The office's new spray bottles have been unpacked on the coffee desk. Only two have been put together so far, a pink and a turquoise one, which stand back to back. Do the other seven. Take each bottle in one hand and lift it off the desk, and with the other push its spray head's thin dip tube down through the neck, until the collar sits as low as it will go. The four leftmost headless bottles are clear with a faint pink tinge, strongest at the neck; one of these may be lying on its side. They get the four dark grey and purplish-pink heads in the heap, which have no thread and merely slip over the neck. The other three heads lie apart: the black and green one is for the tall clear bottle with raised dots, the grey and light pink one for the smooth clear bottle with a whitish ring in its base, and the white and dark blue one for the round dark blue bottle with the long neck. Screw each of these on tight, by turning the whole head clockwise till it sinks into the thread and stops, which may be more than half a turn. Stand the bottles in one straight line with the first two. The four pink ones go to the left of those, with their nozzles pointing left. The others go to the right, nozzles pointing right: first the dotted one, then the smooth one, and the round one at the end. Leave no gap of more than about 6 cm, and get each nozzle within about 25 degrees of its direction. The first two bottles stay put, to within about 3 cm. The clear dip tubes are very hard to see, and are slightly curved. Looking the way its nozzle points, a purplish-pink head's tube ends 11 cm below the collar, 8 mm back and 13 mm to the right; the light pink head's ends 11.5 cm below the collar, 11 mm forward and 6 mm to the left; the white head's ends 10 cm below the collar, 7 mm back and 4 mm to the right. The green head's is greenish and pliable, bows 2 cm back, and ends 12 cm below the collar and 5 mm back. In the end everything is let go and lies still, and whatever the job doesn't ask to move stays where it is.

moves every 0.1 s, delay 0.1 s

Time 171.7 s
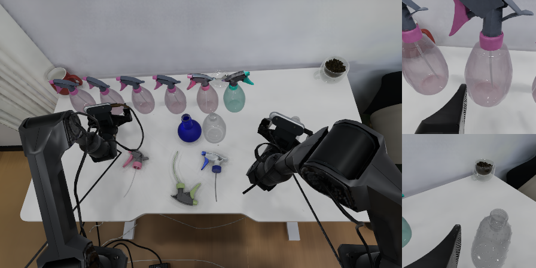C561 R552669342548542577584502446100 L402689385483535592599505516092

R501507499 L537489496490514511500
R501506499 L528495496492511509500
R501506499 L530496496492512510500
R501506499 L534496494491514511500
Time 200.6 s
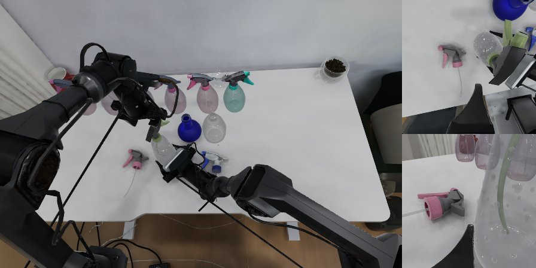C561 R450707342427526563565500576073 L449653341499600500596501473061

R498495500501499502492
R499496500501499501492
R499498500501500501492
R500499501
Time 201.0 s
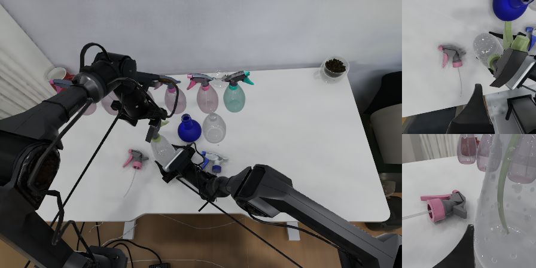C561 R449706342426524562564500577073 L449653341499600500596501473061

hold
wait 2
L501500500500504500500
L501500500500508500500
L502502500500515500500
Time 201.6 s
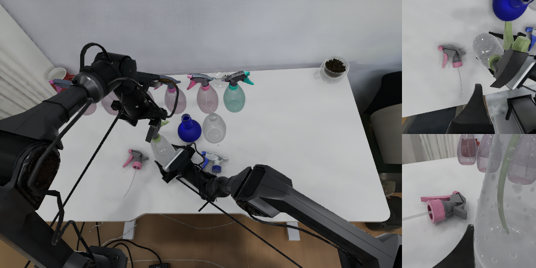C561 R449706342425524562564500577073 L449653340499600500596501472061

L503503501500520500500
L503515501500516500500
L502525502501510500500
L501533502501505500500
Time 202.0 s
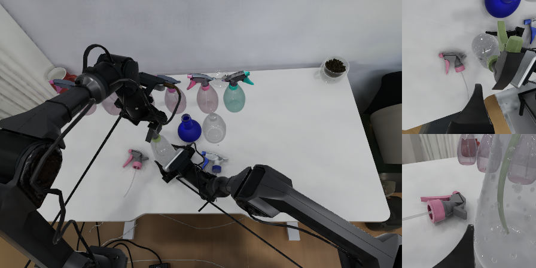C561 R449706342425523562564500577073 L450655341499600499590501456061

L501532502
L501527502
L501520503
L500516503
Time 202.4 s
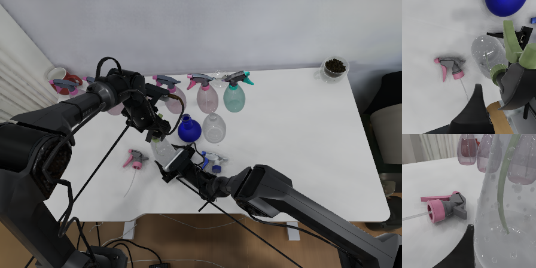C561 R449706342425523562564500577073 L450666340499600499589500455061

L500514502
L500512502
L500510501
L499506501
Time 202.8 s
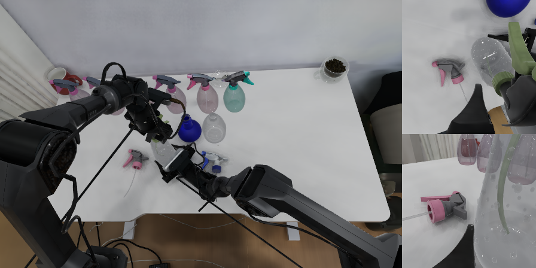C561 R449706342425523562564500577073 L451670341499600499589500455061

L499504501
L499502501
L499501501500501500460
L499501501500501500460
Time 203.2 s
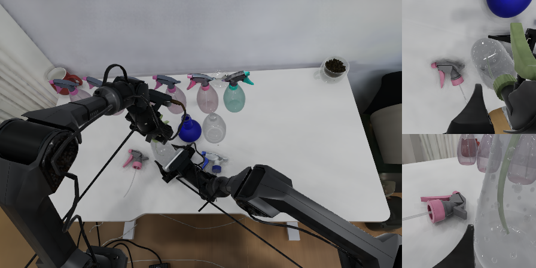C561 R449706342425523562564500577073 L451672341499600499589500455054

L499501501500501500473
L499500501500501500492
L500500501500501500493
L500500501500500500493
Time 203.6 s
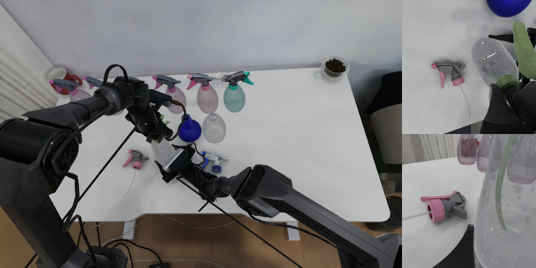C561 R449706342425524562564501577073 L450672341499600499589501454028

L500500501501500500494
L500503501500500500504
L500506501500500500490
L500506501
R499498500 L500505501501500500504
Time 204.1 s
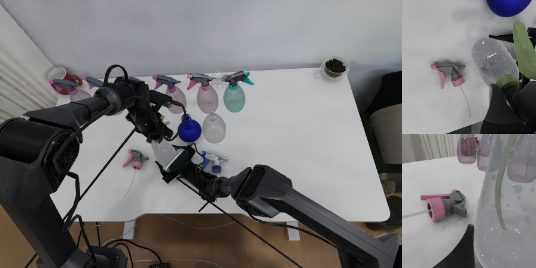C561 R449706342426524562564501577073 L450672341499600499588501453028

R499497500 L500505501
R499497500 L500505501500480499500
R499497500 L500505500500460499500
R499497500 L500505500500444499500
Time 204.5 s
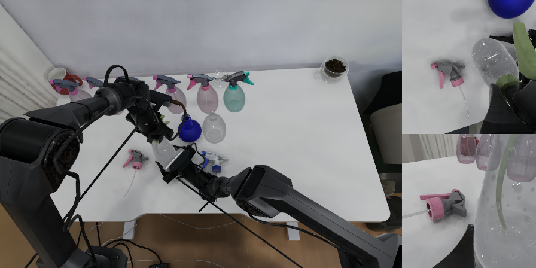C561 R450707342426524562565501576073 L450673341499600500592501461028

R499497500 L500505499500439498500
R499498500 L499505499500437498500
R499498500 L499505499499437498500
R499498500 L500505499499437498500
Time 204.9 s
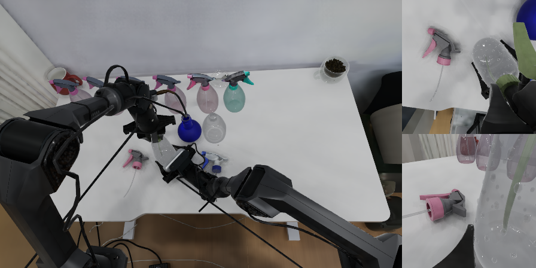C561 R450707342426524562565501576073 L450673341499600500597501525028

R499498500 L500505499499437498500
R499498500 L501505498499436498500
R499498500 L501505498499436498500
L500504498498436498500
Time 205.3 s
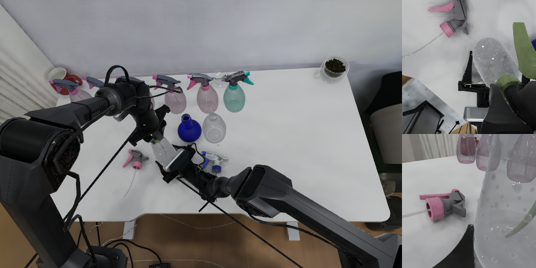C561 R450706342426524563565500576073 L450673340500600500558500581028

L500503498499437498500
R499498500 L500503498499464499500
R499498500 L501504497498491500500
L500505497498512500500
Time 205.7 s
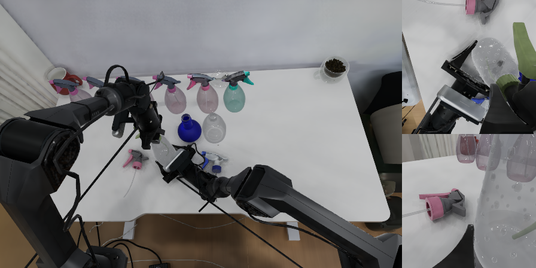C561 R450707342426525563565500576073 L450673340500600501507499600028

L500505497499519500500
L500504497499522501500
L501504497499522501500
L500504497499522501500
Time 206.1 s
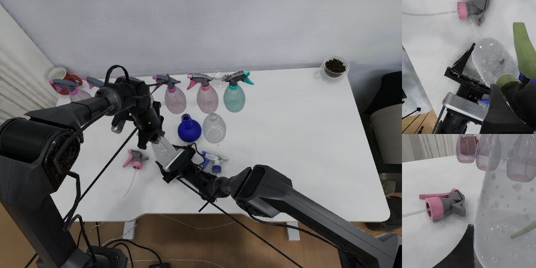C561 R450707342426524563565501576073 L450673340500600501527499596028

L500504497499523501500
L500503497499523501500
L500503497499523500500
L500503497499523500500
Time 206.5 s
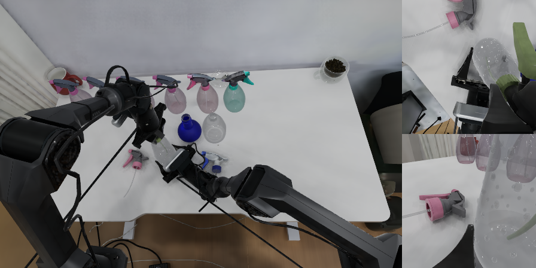C561 R450706342426524563565501576073 L450673340500600500550500586028

L500503498499523501500
L500503498499522501500
L500502498499522500500
L500502498499523500500
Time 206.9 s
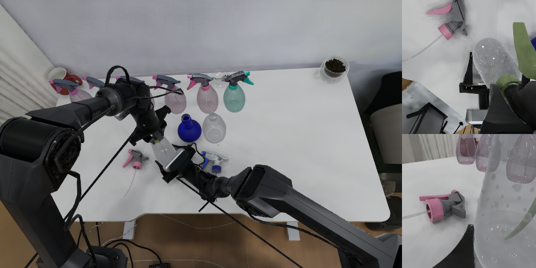C561 R450706342426524563565501576073 L450673340500600500571500571028

L500502498499523501500
L500501498499515500500
L500501498499508500500
L500501498
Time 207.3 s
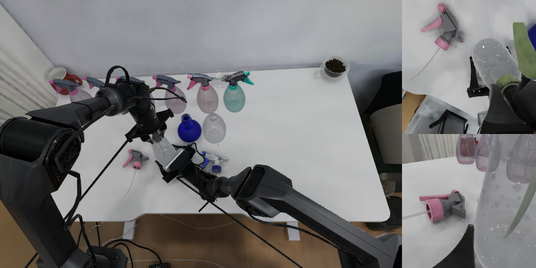C561 R450706342426524563565501576073 L450674341499600500585500553028

L500502497
L500501498
L500501498
L500501498
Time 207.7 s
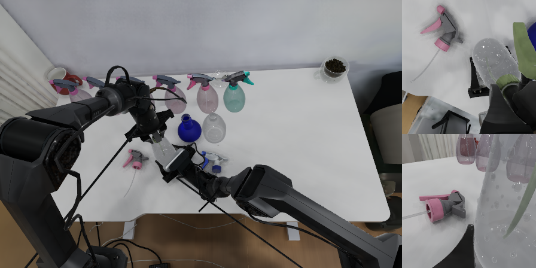C561 R450706342426524563565501576073 L450674341500600500586500552028

L500501498
L501501498
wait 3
L500501499500507500500
L500501499500514500500
L500501499500520501500
L500501499500522501500
L500501499500523501500
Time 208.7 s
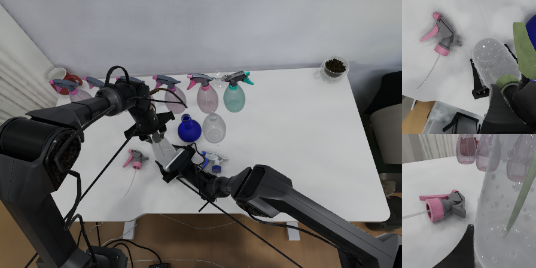C561 R450706342426524563565501576073 L450674341500600500592500539028

L500501499500524501500
L500500499500525501500
L500500499500525501500
L499500499500526501500
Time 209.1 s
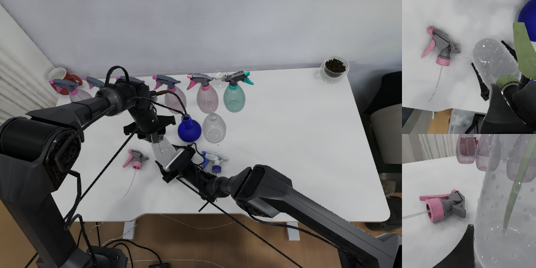C561 R450706342426524563565501576073 L450674341500600500599500515028

L499500499500526501500
L499500499500526501500
L499500499500526501500
L499500499500518501500
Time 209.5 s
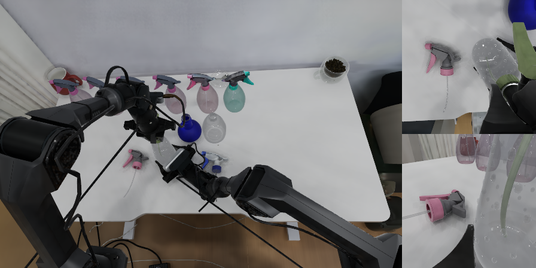C561 R450706342426524563565501576073 L450674341500600500599500489028

L499500499500511501500
L499500499500505501500
L499500500501504501500
L499500500501503501500
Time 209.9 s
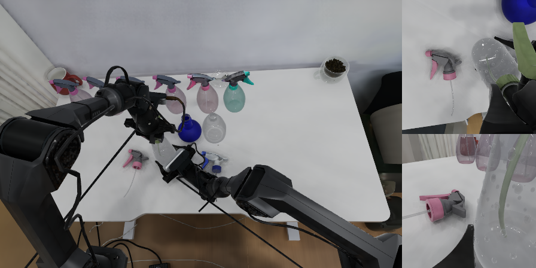C561 R450706342426524563565501576073 L450674341500600499598500479028

L499500500501503501500
hold
hold
hold
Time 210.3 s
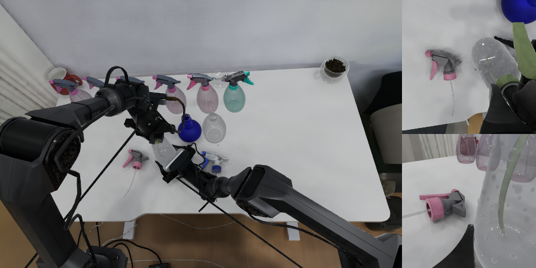C561 R450707342426524563565501576073 L450674341500600499598500478028

hold
hold
L500500500500508501500
L500500500500515501500
L500500500500521501500
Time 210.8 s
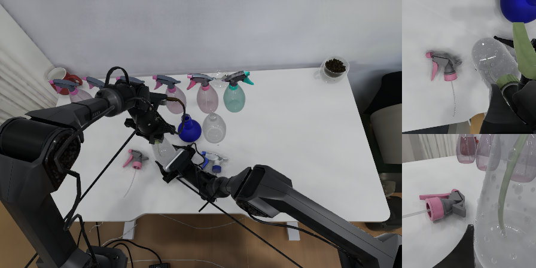C561 R450707342426524563565501576073 L450674341500600500597500474028

L500500500500523501500
L500500501500524500500
L499500501500526500490
L499500501500528501490
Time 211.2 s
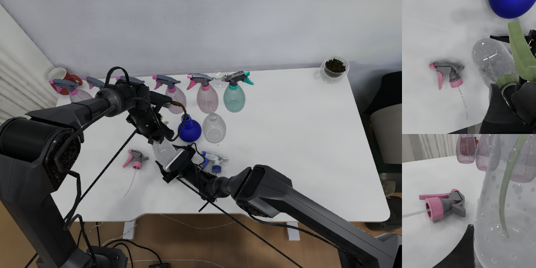C561 R450707342426524563565500576073 L451674341500600500589500454028

L500500501500528501490
L500500501500530501490
L500500500500532501490
L501500500500532501490
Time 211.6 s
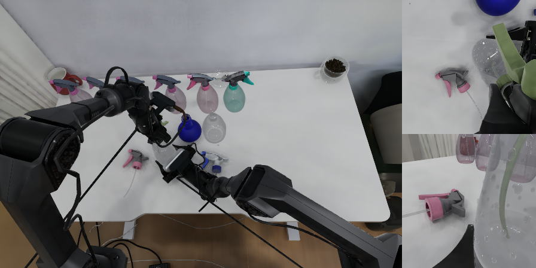C561 R450706342426524563565500576073 L450674341500600500576500435029

L501500501500531500490
L502499500500526500490
L501499500500521501490
L502500499500518501490
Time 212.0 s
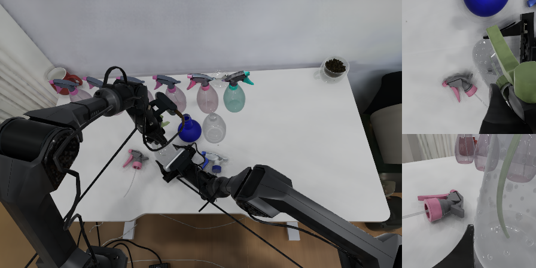C561 R450706342426524563565501576073 L450674341500600500565500424028

L502500499500515501490
L502500499500515501490
L502500499500515501490
L502500499500514501490
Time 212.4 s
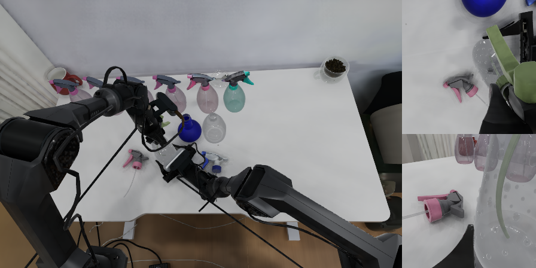C561 R450706342426524563565501576073 L450674341500600500563500422028

L502500500500513501490
L502500500500512501490
L501500499500510501490
L501499500500509500490
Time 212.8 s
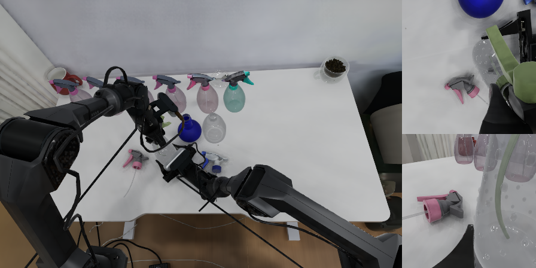C561 R450706342427524563566502575073 L451674341500600500560500420028

L501499500500507500490
R499500498 L500500500500506500490
R499500498 L500500501500504500490
R499500498
